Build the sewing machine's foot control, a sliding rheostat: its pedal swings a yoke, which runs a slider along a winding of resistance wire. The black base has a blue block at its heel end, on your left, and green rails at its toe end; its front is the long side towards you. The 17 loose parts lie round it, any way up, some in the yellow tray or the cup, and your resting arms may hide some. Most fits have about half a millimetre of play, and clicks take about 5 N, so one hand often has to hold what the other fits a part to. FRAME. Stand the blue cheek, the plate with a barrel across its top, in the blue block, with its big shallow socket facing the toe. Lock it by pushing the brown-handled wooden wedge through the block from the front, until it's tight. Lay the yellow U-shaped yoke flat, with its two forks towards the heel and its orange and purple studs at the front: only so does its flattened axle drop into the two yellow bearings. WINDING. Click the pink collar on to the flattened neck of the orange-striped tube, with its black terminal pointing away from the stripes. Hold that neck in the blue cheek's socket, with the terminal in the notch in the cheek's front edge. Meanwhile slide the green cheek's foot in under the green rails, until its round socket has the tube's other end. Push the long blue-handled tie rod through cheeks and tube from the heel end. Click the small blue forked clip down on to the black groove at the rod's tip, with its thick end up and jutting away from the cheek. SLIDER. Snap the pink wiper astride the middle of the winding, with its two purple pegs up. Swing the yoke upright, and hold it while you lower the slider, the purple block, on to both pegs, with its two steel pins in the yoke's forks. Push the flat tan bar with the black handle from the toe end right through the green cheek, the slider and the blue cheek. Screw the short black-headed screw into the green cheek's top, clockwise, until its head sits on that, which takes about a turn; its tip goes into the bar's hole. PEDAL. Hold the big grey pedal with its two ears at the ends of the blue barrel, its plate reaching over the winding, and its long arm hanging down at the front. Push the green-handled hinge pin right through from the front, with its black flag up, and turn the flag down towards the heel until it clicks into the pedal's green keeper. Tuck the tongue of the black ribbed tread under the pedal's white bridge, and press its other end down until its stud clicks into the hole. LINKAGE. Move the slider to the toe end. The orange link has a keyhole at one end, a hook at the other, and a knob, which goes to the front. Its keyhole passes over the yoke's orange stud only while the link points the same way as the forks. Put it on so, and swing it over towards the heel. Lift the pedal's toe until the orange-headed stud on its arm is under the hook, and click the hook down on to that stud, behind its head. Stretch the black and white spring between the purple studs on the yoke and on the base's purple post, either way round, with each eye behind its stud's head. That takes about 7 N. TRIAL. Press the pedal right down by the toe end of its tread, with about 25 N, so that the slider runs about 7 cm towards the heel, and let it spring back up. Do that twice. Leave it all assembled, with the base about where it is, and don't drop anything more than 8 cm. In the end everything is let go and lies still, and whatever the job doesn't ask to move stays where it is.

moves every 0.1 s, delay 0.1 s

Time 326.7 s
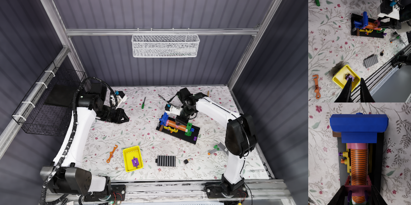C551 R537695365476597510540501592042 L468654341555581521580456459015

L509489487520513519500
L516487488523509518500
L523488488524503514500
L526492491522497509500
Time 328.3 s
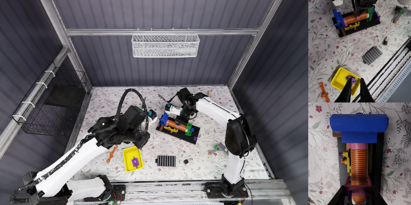C551 R538695365476597510540501592042 L492653320540584535570496429015

L508494505509497497500
L507494505508497497500
L505494507508497496500
L503493509508496496500
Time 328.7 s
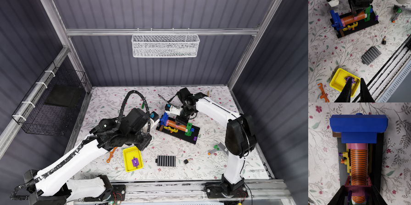C551 R537695365476597510540501592042 L494653319541584535568498427015

L502493510508496496500
L502492510507496496500
L502493510507496496500
L502493510507496496500
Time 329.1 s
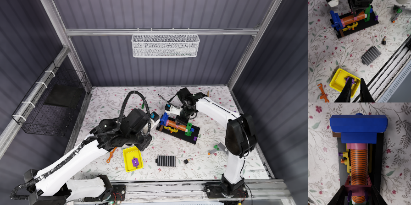C551 R537695365476597510540501592042 L494653319541584536569498427015

L502493509506496497500
L502494507505497497500
L502496505503498498500
L501498502
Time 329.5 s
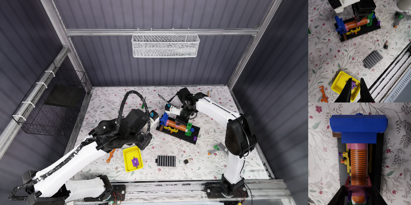C551 R537695365476597510540501592042 L495652321541581542571500430015

hold
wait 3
R499501501501500501490
R499503501501500502490
R499503501
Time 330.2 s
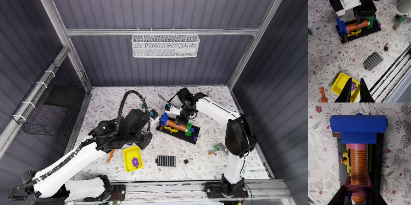C551 R537695365476596510540500592042 L495651321542580543572500430015

R500503499
R500504497
R500504495
R500506496
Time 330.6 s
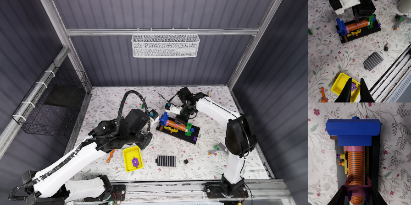C551 R537694367475596512541499591042 L495651321542580543572500430015

R500506496
R499506498
R499506499500499501490
R499508499
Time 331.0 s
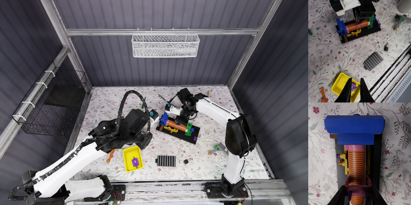C551 R537696366475596511540500592043 L495651321542580543572500430015

R499509498
R500511499
R501513500
R502515499
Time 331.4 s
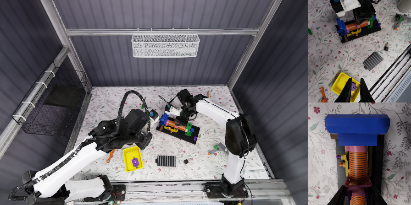C551 R537697366474596511540500592043 L495652321542580543572500430015

R502517498
R502519498499500498490
R501519498499500497490
R501519498498500497490
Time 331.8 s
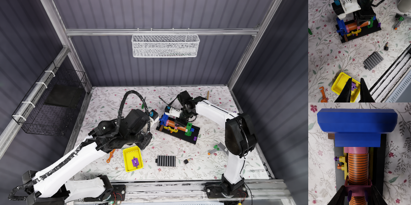C551 R537701366473596512540500592043 L495652321542580543572500430015

R501520498498500497490
R502519498498500497490
R502519498498500497490
R502519498498500497490
R504510498498501497490
R505501498499501498490
R505501498
R504502498
R503502497
R503502497
R503502497
R503502497
R503502497
R503502497
R503502498
R502501499
R502501499
R502501499
R502501499
R501501499
R501501499
R502501499
R502501499
R502501499
R501501499
R501501499499500499519 L496510498494495501528
R501501499499500499519 L491521496487489501528
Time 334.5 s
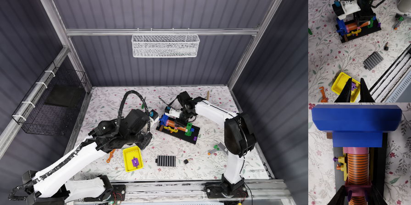C551 R537701366473596511540500592043 L495652321541580543572500430021

R505489495498500499517 L486531495482484502515
R505475494 L484537494478481503500
R507461494502501506500 L484539494477479504500
R510450495506503510500 L484539494477479504500
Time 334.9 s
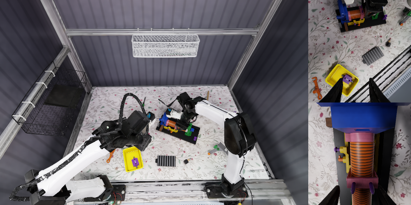C551 R541702362480598506541503591060 L491660319535587535580492441042

R515445492509506513500 L486535494479480503500
R517449486510507515500 L486531494481481503500
R517461480507507515500 L489526494484483502500
R517468478506507516500 L489524494485484502500
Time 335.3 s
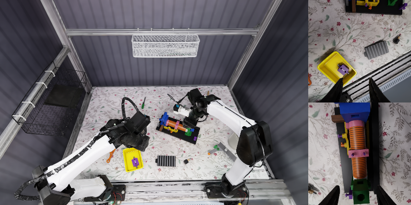C551 R549689359475596514547499588060 L487670318526594523590485459042

R516469479507507516500 L489524495485484503500
R516469478508508516500 L489524495485484503500
R514469476509508516500 L489525495485485504500
R513473473509508517500 L488525494486485504500
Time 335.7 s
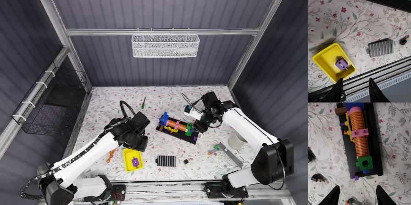C551 R559682350470593521556500583060 L485677317521597514595483474042

R512476471509507517500 L488524494486485504500
R513479470510508516500 L488523494486484504500
R513481471511508514500 L489523495486484504500
R514483471512508513500 L489522495486484504500
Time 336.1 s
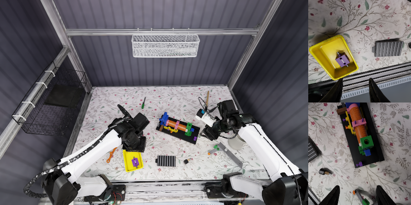C551 R568678339464588531566500575060 L482684316517598505598484490042

R505486483509504511500 L488526494484482504500
R497488494507500509500 L487529493483480505500
R490490503505497508500 L487530493483480505500
R489492505505497507500 L488526494485481505500
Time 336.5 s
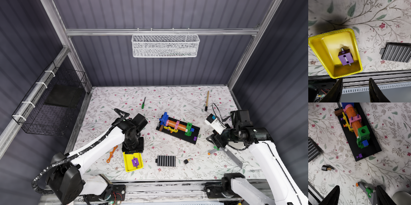C551 R573675332463584540572499569060 L478692315513599493599488508042

R489492505505496506500 L490521495487483504500
R490490505506497506500 L492516495489486503500
R492490505506497505500 L492514495490489503500
R494492505505498504500 L492512494491491503500
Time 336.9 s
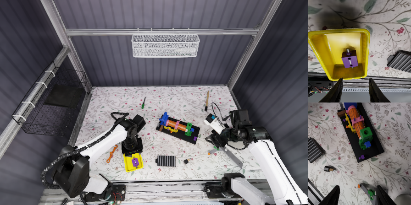C551 R572675332460583539571501570060 L476698314511598485597492524042

R496495503503499502500 L492511494492493503500
R498498502 L492510494492493504500
L492510494492493504500
L492510494492493504500
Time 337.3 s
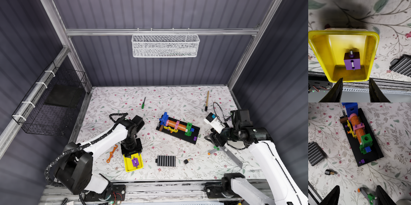C551 R571673334457580541570501571060 L475701314511598481595495529042

L493507494493495503500
L494505494495496503500
L496503495495497502500
L496502494496497502500
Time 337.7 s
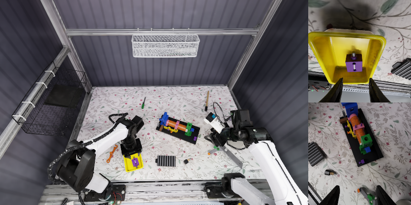C551 R571673334457580542570501571060 L474702314510597479595497532042

L495502494496498502500
L495502495496498502500
L495502495496498502500
L496501495496499502500
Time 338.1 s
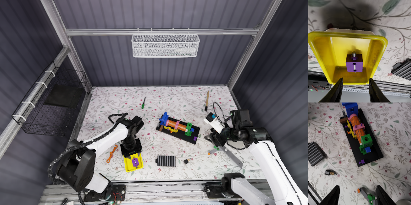C551 R570673334457580541570501571060 L474703314510597478594498534042

L497500495497499502500
L498499496
L499499498
hold
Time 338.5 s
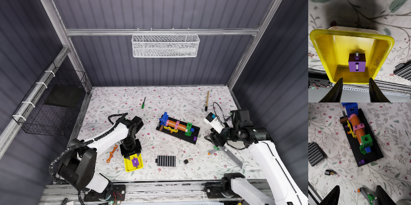C551 R570673334457580541570501571060 L473703313509596475594500535042

hold
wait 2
L504509501502500499500
L507516502502500498500
L508521503503500497500
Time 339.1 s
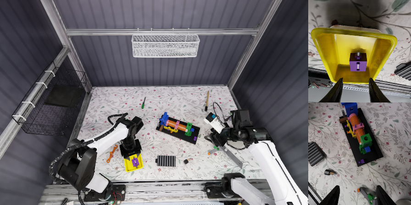C551 R571673334458580542571501571060 L472704312509596475594501535042

L510520505504500496500
L510513507505500496500
L508510505504501497500
L506509503503501498500
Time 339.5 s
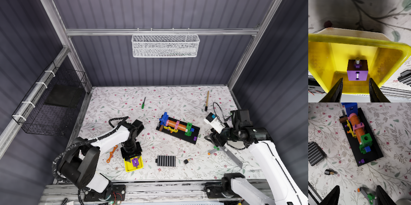C551 R571673333458581541571501571060 L473709311510596475593500536042

L504510499501501499500
L503510498
L502510498500501500500
L502510498
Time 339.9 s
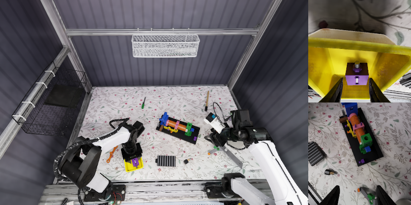C551 R571673333458581541571501571060 L473711310509596475593500536042

L503508499
L503505501
L503503502
L503502503
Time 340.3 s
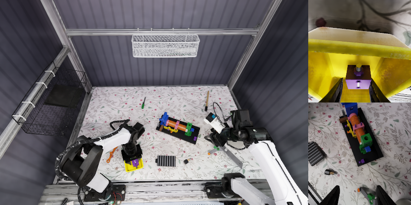C551 R571673333458581541571501571060 L473713309509596474594501535042

L503502502
L503502502
L502502502
L501501502
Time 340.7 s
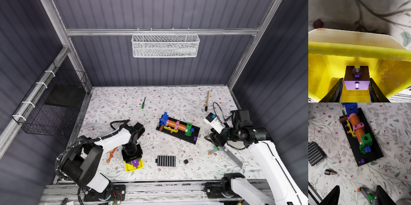C551 R571673333458581541571501571060 L474713310509596475594500535042

hold
hold
hold
hold
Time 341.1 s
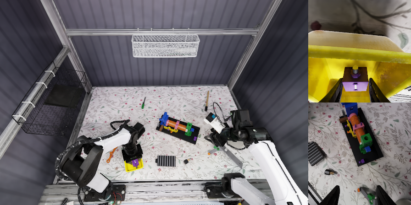C551 R571673333458581541571501571060 L474714310510596475594500535042

L500500499500500500460
L500500499500500500460
L500500500500500500467
L500500500500500500467
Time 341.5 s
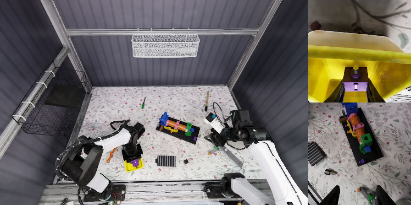C551 R571673333458581541571501571060 L474714310510596475594500535033

L500500500500500500467
L497482495498499502490
L494465490495499503490
L502453499497494502490
L513449512501490500490
L522465520502485500490
